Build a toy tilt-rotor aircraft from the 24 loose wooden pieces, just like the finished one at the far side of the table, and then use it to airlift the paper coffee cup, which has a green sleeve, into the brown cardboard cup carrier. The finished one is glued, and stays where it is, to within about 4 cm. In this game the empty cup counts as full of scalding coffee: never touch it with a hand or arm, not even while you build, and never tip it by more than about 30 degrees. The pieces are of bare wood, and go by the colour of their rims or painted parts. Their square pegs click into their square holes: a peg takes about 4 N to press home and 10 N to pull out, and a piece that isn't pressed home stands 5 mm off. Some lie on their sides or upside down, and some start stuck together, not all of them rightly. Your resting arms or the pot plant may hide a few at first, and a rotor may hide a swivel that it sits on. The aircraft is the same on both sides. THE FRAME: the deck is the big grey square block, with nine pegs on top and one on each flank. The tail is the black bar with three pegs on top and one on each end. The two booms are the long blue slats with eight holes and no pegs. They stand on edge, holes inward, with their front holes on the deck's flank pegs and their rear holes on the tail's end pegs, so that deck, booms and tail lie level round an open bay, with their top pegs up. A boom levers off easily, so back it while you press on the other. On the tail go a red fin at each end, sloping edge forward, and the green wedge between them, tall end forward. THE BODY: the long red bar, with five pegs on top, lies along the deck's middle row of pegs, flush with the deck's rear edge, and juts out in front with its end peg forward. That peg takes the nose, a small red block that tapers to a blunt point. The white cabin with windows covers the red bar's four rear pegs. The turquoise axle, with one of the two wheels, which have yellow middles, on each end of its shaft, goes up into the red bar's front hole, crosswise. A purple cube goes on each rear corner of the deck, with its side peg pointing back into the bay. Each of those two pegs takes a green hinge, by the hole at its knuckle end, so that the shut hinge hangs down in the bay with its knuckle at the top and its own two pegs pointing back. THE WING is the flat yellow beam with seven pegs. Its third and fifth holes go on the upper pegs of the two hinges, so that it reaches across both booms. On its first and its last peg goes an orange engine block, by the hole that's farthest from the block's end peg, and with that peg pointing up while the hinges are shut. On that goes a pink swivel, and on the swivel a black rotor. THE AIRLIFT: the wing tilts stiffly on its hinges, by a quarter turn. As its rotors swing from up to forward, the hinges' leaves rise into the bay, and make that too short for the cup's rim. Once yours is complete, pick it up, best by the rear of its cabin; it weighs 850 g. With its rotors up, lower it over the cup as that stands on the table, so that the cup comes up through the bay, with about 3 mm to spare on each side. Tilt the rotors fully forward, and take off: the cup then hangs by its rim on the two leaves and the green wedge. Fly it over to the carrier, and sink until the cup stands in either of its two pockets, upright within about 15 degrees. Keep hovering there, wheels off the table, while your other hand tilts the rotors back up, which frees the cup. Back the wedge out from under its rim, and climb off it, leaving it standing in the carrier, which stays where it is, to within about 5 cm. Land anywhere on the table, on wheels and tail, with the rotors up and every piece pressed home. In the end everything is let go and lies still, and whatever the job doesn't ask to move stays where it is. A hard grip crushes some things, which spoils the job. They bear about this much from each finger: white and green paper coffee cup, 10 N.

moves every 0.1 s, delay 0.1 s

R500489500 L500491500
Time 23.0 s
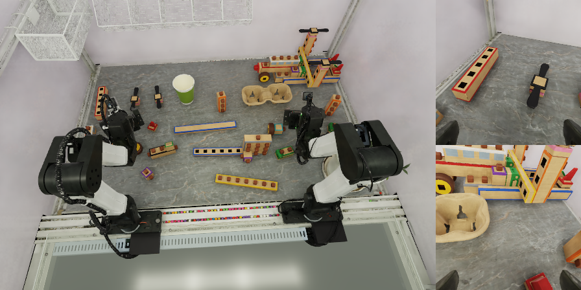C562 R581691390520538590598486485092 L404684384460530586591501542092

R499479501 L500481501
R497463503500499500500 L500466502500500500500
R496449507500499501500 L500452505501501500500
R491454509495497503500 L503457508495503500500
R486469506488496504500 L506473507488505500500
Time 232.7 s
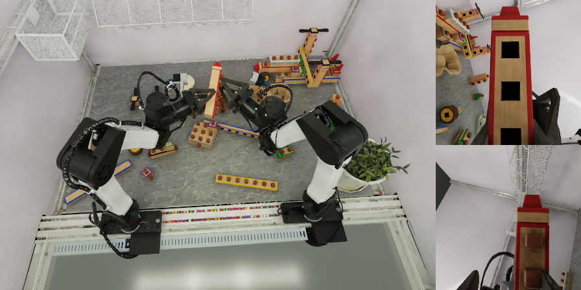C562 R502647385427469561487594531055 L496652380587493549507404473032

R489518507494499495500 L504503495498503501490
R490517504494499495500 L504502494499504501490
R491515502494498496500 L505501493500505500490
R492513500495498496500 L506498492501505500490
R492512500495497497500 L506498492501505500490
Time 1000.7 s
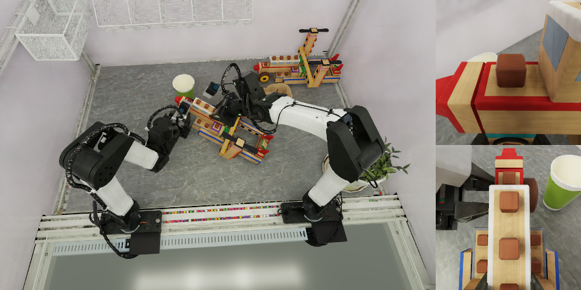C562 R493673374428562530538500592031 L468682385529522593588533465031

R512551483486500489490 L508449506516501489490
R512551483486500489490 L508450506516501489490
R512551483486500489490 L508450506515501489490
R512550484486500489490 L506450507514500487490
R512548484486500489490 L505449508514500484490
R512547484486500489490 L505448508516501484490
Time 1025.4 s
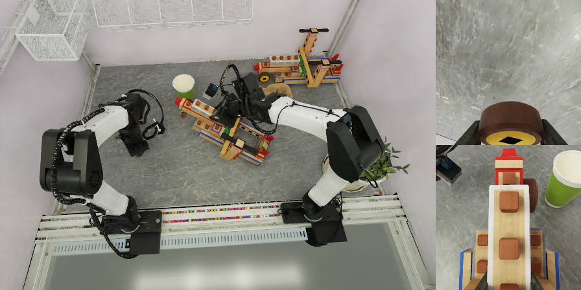C562 R493674373429564530538500592031 L422699351480598506555517418051

L524490529527493492490
L526489529527493491490
L527489529527493489490
L529488529527493488490
L529488529527493486490
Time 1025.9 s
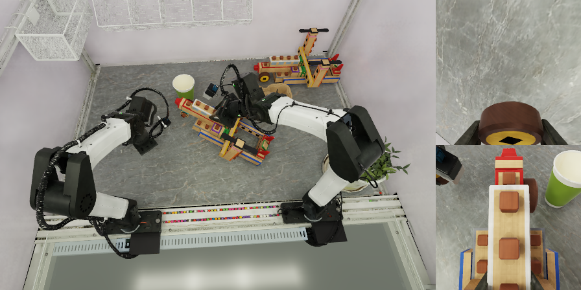C562 R493674373429564530538500592031 L432696358487593535562535430051

L530487528527494484490
L530485528528494483490
L532484527528495482490
L534483527528496480490
L533481526528496479490
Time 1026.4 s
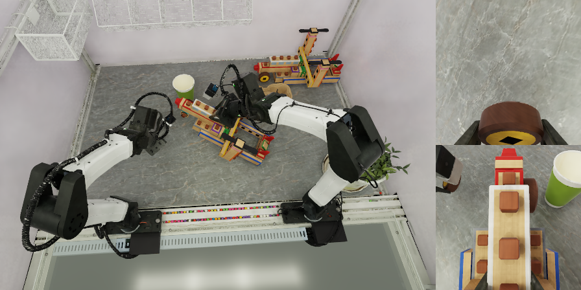C562 R493674373429564530538500592031 L441695362498582557570542442051

L533480524528496477490
L533477521528497476490
L533475518528498475490
L532472515528499473490
L531469512527499472490
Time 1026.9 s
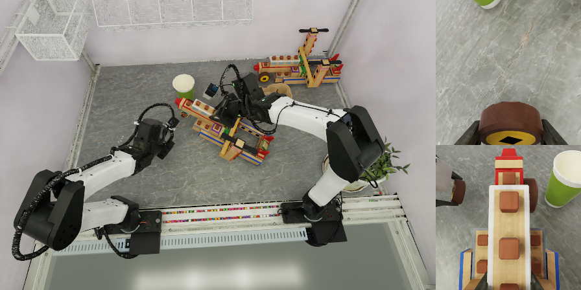C562 R493674373429564530538500592031 L449695362511566574579539453051

L530465508527500471490
L529462505527501470490
L523463507523501475490
L521460506522501475490
L522457503522502473490
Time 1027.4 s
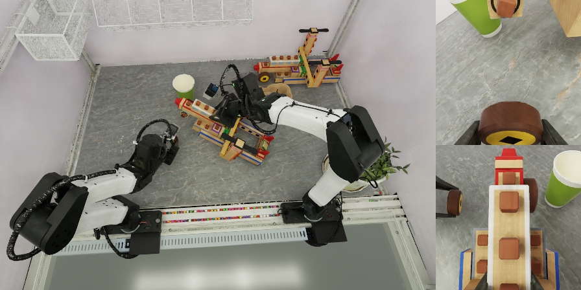C562 R493674373429564530538500592031 L455692361524547585587529460051

L521464504519502477490
L517468509515502482490
L514470516513501486490
L513471516512501488490
L513472516511501489490
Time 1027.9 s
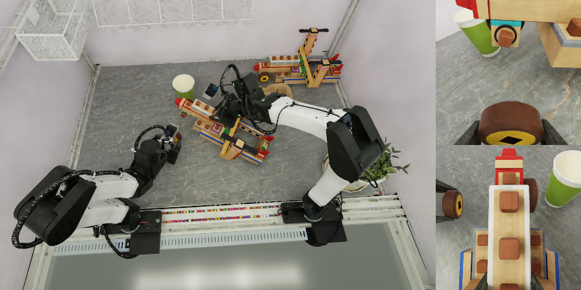C562 R493674373429564530538500592031 L458691361529538588589523461051

L513472514511501490490
L512470513511501490490
L511471512510501491490
L510472511510501491490
L510473510509501492490
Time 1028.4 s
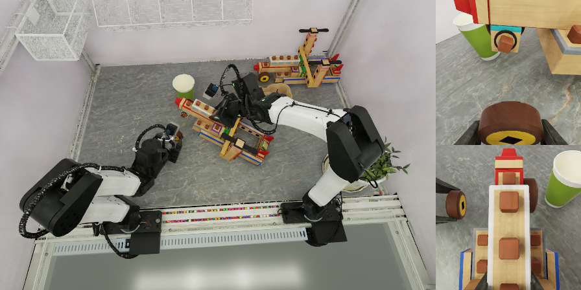C562 R493674373429564530538500592031 L459690363529536589590522462051

L509475509509501492490
L508477509508501493490
L506482506507501494490
L505486504506501496490
L503489502504501497490
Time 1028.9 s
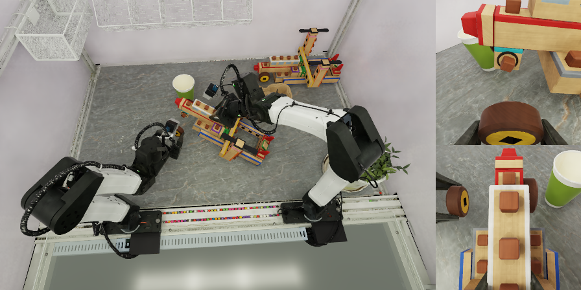C562 R493674373429564530538500592031 L461685365531530590590520462051

L501493502503501498490
L500497501
hold
hold
L498503499
